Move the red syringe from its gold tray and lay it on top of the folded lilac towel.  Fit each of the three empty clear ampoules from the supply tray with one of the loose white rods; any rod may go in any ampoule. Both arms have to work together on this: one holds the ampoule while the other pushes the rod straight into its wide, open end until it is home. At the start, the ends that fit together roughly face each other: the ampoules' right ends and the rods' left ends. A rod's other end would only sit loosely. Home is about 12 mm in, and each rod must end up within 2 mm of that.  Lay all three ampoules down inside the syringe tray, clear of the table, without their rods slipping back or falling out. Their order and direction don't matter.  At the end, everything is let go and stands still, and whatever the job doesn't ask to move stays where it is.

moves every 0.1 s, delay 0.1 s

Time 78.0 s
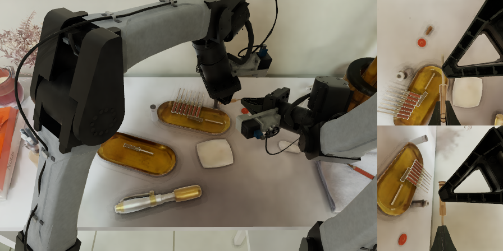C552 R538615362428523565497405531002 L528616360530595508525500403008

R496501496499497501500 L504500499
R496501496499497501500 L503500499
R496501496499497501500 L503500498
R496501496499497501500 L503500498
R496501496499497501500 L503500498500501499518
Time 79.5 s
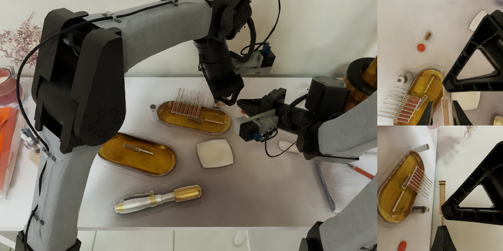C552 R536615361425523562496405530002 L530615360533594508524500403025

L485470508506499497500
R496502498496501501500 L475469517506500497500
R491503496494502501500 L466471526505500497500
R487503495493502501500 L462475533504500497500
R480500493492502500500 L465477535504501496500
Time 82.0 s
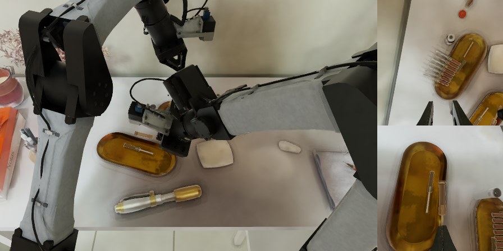C552 R486628343445578532524478595002 L500609382532594507524499403025

R468499493486508504500
R476504494490505502500
R482508494492502500500
R485507495494500500500
R488508494496499500500
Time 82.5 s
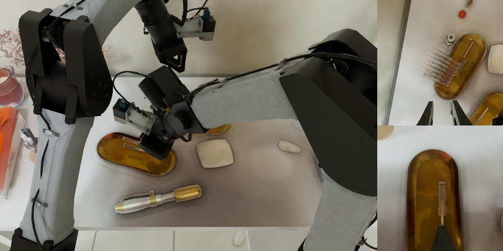C552 R479633341449583523534495594002 L500609382532594507524499403025

R488506496498498500500
R488506495498497500500
R489505496498497500500
R489503497499497501500
R489502497499497501500
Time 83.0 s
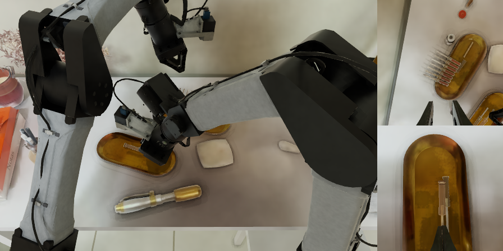C552 R479638340452586520535498594002 L500609382532594507524499403025

R489503497499497501500
R489503497499497501500
R488501497500496501500
R488498498500496502500
R488497498500496502500
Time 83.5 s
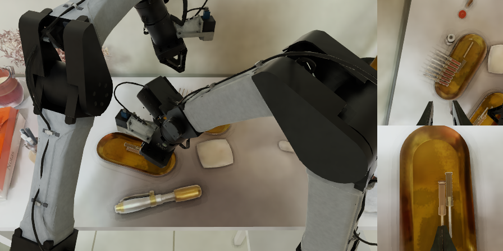C552 R480640339453586518535499593002 L500609382532594507524499403025

R488497497500496502500
R488497497500496502500
R488497497500496502500
R490498497500497501500
R493497497
R496498498
hold
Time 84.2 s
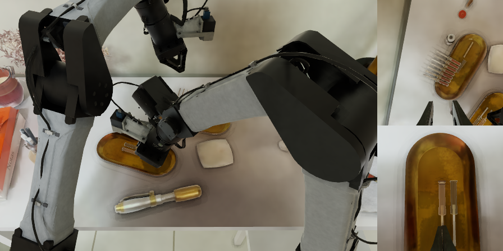C552 R477640339452586517533500594002 L500609382532594507524499403025

hold
hold
R500500500501499500519
R500499500501500500519
R500500500500500500511
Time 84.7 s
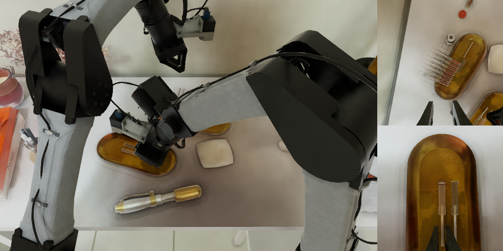C552 R477640339452586517533500594015 L500609382532594507524499403025

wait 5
R500493502501500501500
R499487503503500503500
R497473504505500506500
R495459506508500508500
R506454513509500509500
R518458519508499507500
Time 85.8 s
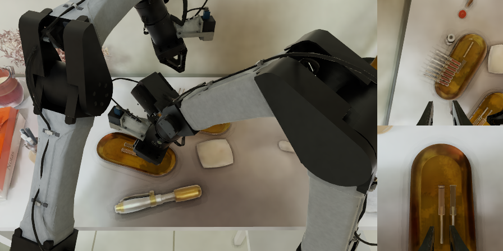C552 R476635339449584519532498595020 L500609382532594507524499403025

R531475521505499503500
R541489523503499500500
R543495521502498499500
R530495512502497500500
R530494511502497500500
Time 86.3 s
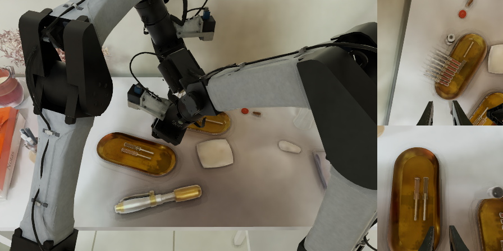C552 R487628348447582523533495594020 L500609382532594507524499403025

R533495511502497500500
R541495517502498499500
R530494512503498500500
R528493513503497500500
R531493515503496500500
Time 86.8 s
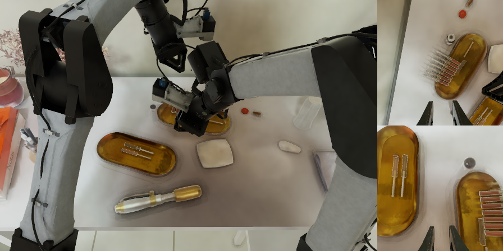C552 R499629354449583522532495595020 L500609382532594507524499403025

R539493521503497500500
R527492518504497501500
R525495517503497500500
R529499516501497499500
R538501522501498499500
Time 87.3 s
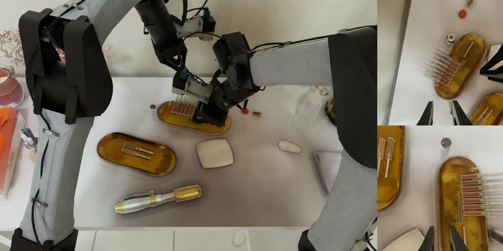C552 R511628360450584522530493595020 L500609382532594507524499403025

R540503524502498498500
R536504522502497498500
R526503516502496499500
R511509510500497500500
R500513505499497500500
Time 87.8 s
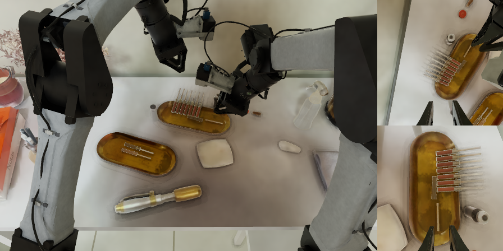C552 R524629368452585522529491595020 L500609382532594507524499403025

R497513501
R499512500497499501500
R500510500497500501500
R500511499497500501500
R501510498497500500500
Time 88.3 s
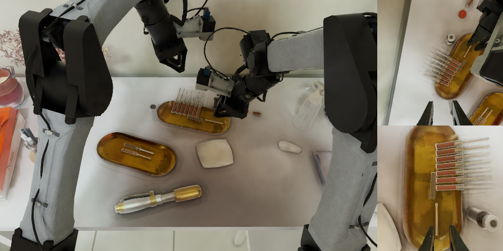C552 R525634369452586519527495596020 L500609382532594507524499403025

R501509498
R501510499497500500500
R501511498497500500500
R501510498497500500500
R500506499
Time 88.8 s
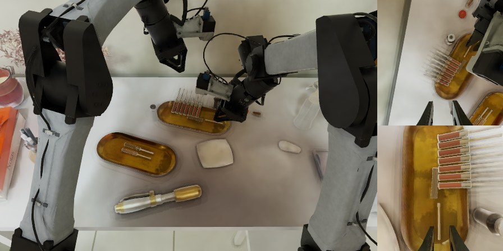C552 R525638368453587515527498596020 L500609382532594507524499403025

R500503499
R500502500
hold
hold
hold
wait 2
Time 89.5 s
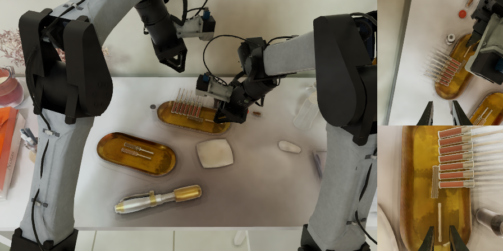C552 R525639368453587515527499596020 L500609382532594507524499403025

hold
hold
R501500500500500501495
R501500500500500501495
hold
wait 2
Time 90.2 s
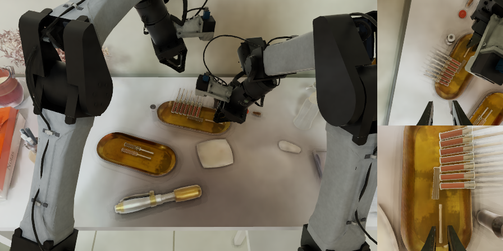C552 R524639368452587514527499596016 L500609382532594507524499403025

hold
R500503499
R500504498499500499500
R501506497
R501507497498501499500
R502506497
R501505497
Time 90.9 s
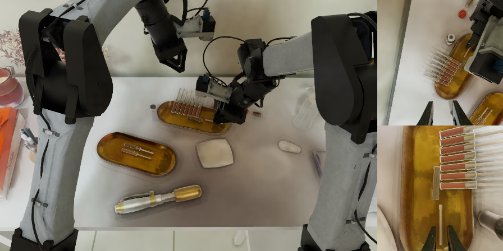C552 R524640368452587514527500596016 L500609382532594507524499403025

R501504497
R502504497
R502505496
R502505496
R502505496
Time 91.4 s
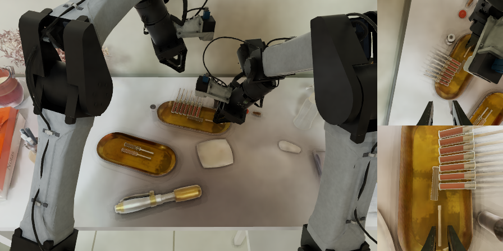C552 R524640368452587514527499596016 L500609382532594507524499403025

R502505495
R502504496
R502502498
hold
hold
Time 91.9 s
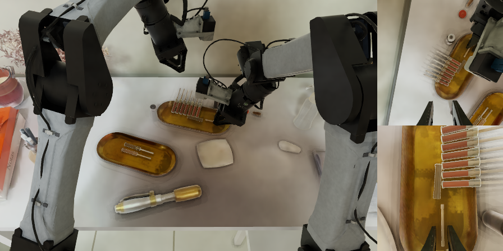C552 R524641367452587513527500596016 L500609382532594507524499403025

R501501500500500499495
R501501500500500499495
R501501500499500499494
R501501500500500499495
R501501500500500499495
R501501500500500499495
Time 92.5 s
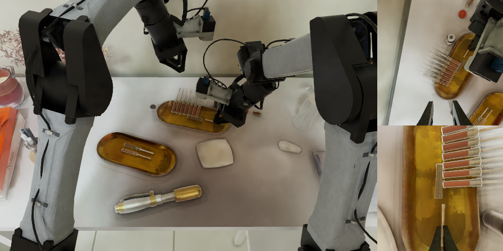C552 R524641367452587513527501596003 L500609382532594507524499403025

hold
hold
hold
R501500500500500500506
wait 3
R500494501502500500500
R500488503503500500500
R499474506507500501500
R499460509511500502500
R500448510517499503500 L502504498500503500500
R500441509520498505500 L505508495501506500500
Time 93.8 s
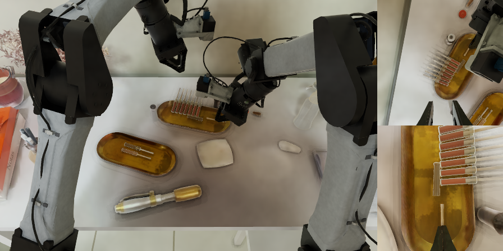C552 R525638368454587517528496596002 L500609382532594507524499403025

R505451503523495506500 L509517491501513500500
R511464498525492506500 L511524483501519500500
R517475492525491505500 L517523480502524499500
R518477489525489505500 L521519476503527498500
R516475489526488505500 L523513477505528497500
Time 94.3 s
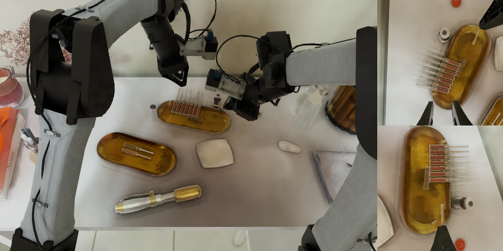C552 R531628368452579539525470592002 L502621380531595502509499400025

R515474489527487506500 L522513476505528497500
R514474488527487505500 L521512477505528496500
R514476486526486505500 L521512477505528496500
R513475486527486505500 L522510479504523496500
R512475486527485505500 L522509480503518496500
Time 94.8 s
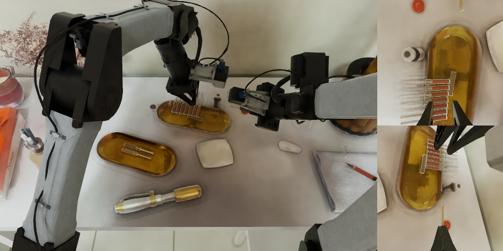C552 R541625364446563557518443580002 L509631374532595496478503402025

R511475485527485505500 L517510483500512497500
R510475485527485504500 L511512485497508499500
R504477487521487504500 L506510489497505499500
R501478488519487503500 L504512490496504499500
R501477490519488503500 L503513490496503499500
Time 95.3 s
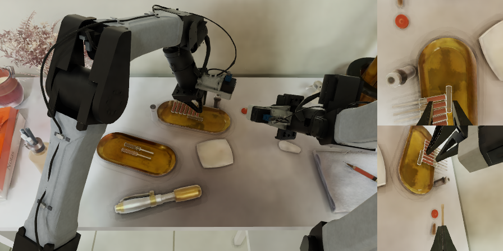C552 R549623361440545566513424563002 L513635371532595494468505405025

R504480490518489503500 L504513490496503499500
R502483489515490503500 L503513490496503499500
R498487491510491503500 L503512489496503499500
R498489491509492503500 L503510489496503499500
R500489492510492503500 L503509489496503499500
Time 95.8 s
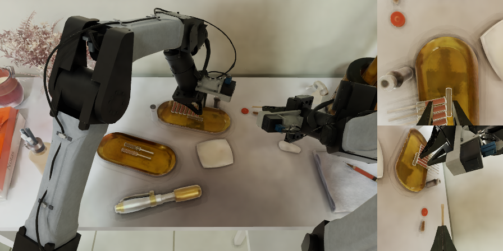C552 R552619359435534568509414551002 L513637371532595493467504406025

R503490491511493503500 L503508490496503499500
R502490490510492503500 L503508490496503499500
R499491491507493503500 L503507490496502499500
R497491493506494503500 L503505491497502499500
R496491494505495503500 L502504493
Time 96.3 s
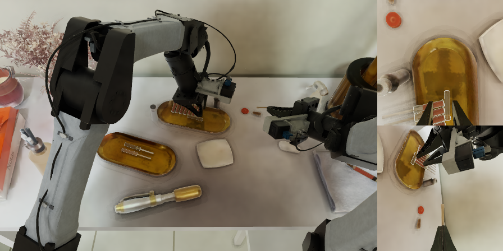C552 R554618358433527569508410543002 L514638370532594491466502406025

R496493494503495503500 L501502496
R497493495502496503500
R497493495503496502500
R498494496502497502500
R498495497502497501500
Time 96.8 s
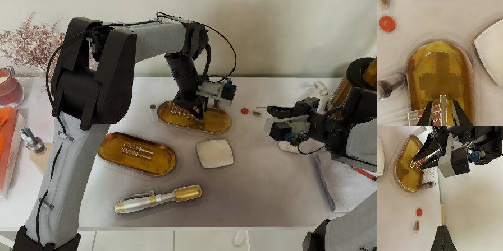C552 R553617357431525568509410542002 L514638368533594489465501406025

R499496499
R499497500
R500498501
R501498501
R501498501
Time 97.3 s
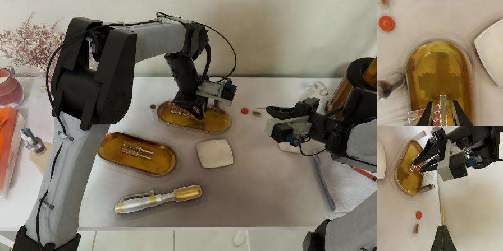C552 R553617356429523566509409541002 L514639368533594489465501406025

R501498501
R501498501
R501497502
R501498501
R501498501
R501498501
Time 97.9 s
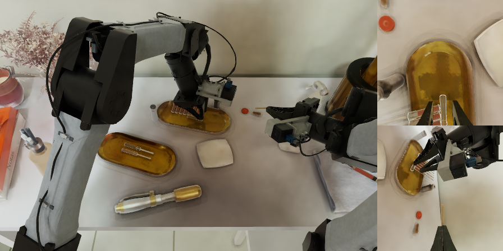C552 R553616356429523566509409541002 L514639368533594489465501406025

R501499502
R501499502
hold
L500503500500500501495
L499506499499500501495
L499508498
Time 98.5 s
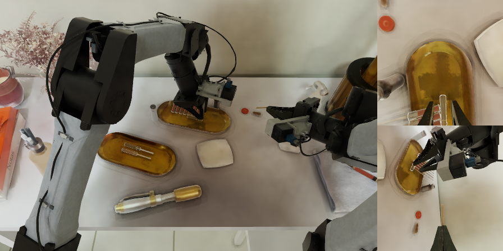C552 R553616356429523566508409541002 L514639368533594489465501406021

L499509498498500502500
L499508499
L500506501
L501503502
L501502502
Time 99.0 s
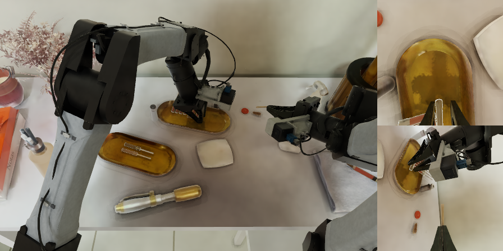C552 R553616356429523566508409540002 L514642367531594486465498406021

L501503502
L500503502
L500504502
L501505502
L501504502
L501503502
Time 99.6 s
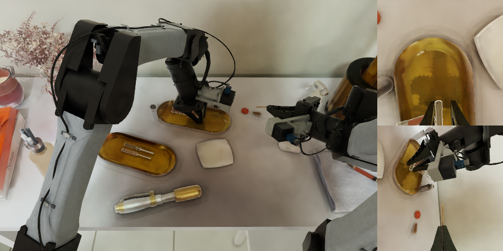C552 R553616356429523566508409540002 L513643367531594486465498406021

L501502502
L501502502
L501502502
hold
hold
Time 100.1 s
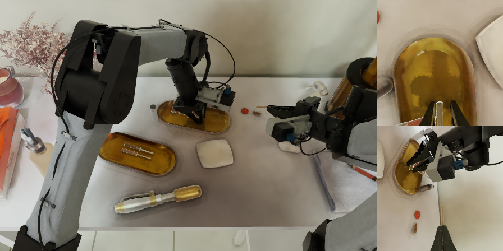C552 R553616356429523566508409540002 L514643367531594486465498406021

hold
hold
hold
L500500500499500500495
L500500500499500500495
L500500500499500500492
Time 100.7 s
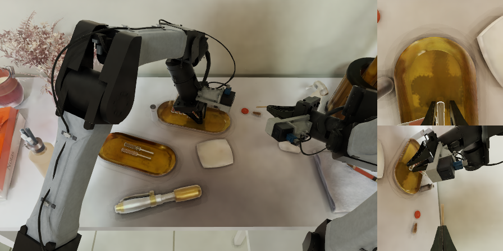C552 R553616357429523567508409540002 L514643367531594487465498406017

L500500501500500500493
L501500501500500500494
L500500501500500500495
L501500501500500500495
L501500501500500500495
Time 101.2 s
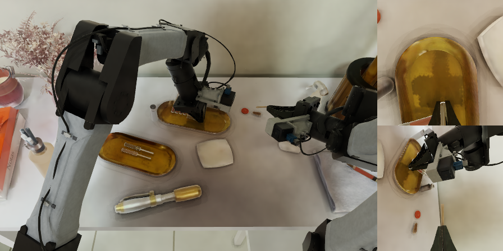C552 R553616357429523566508409540002 L514643367531594487465499406008

L500500501500500500495
L500500501500500500506
hold
hold
L501494501501500499500
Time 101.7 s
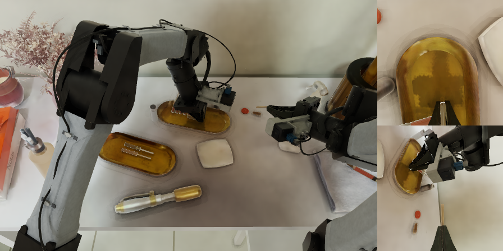C552 R553616357429523566508409540002 L514643368531594487465498406008

L501488502503500499500
L502476504505500497500
L503464506508500496500
L504452507511500495500
L504441508513500493500
L502450503511500494500
L499466496507500496500
L497490492501500499500
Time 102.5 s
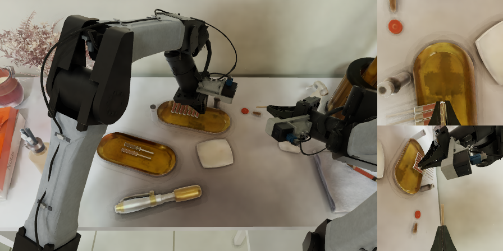C552 R553616357429523566508409540002 L514636369534594493465505406008

L497503492498500500500
L499505495499500500500
L499504495
L499508495498500501500
L499509495497500501500
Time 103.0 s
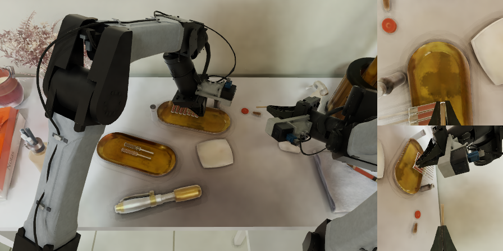C552 R553616357429523566508409540002 L514637367533594491465504406008

L498510495497500501500
L498507496
L499504497499499500500
L499504496498499500500
L498507496
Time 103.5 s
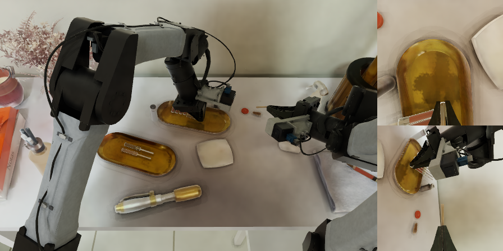C552 R553616357429523566508409540002 L513641366531594488465500406008

L498506496
L499502497
L499499497
L499499497
L499499497
L499499497
L499499497
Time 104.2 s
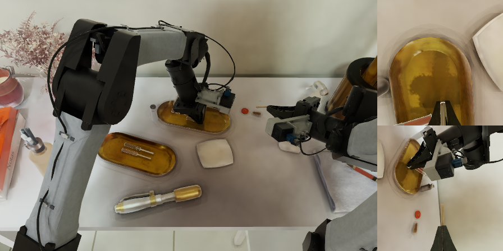C552 R553616357429523566508409540002 L513643366531594487465499406008

L498499497
L499499497
L499499497
L498499497
L498499497
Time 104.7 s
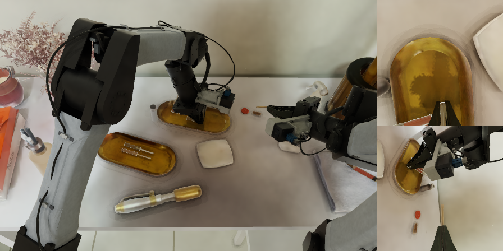C552 R553616357429523566508409540002 L513643366531594487465499406008

L499499497
L499499497
L499499497498500501514
L499499497499500501510
L499499500500500501505
hold
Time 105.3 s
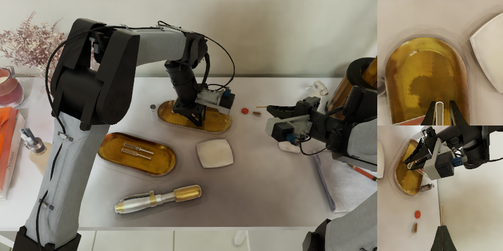C552 R553616357429523566508409540002 L513643365532594486465498406019

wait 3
L500493503502500500500
L501486504503500499500
L502471506507500497500
L504457509510500495500
L495458512510499496500
L488462513508498496500
L485473512505497497500
L484486509502497498500
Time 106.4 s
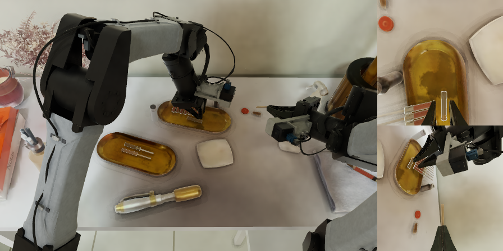C552 R553616357429523566508409540002 L512637367533594492466503406018

L487491507
L491494504501500499500
L494494503
L496495504502501498500
L496497504501501499500
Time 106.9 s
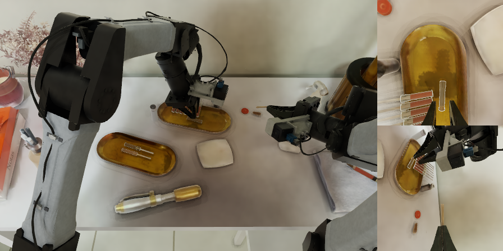C552 R553616357429523566508409540002 L509638368532594491469502405018

L496500502
L497501503500501499500
L496501503
L497501503
L497501504
L497501504
L497501504
L497501504
L498500503
L500499502
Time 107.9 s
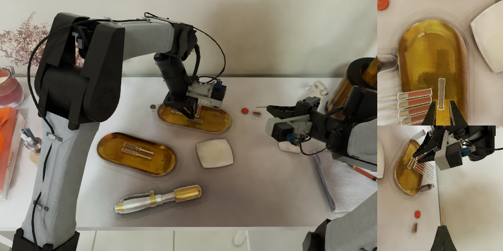C552 R553616357429523566508409540002 L507639368532594491469501405018

L502498502
L503498501
L503498501
L503497501
L502497502
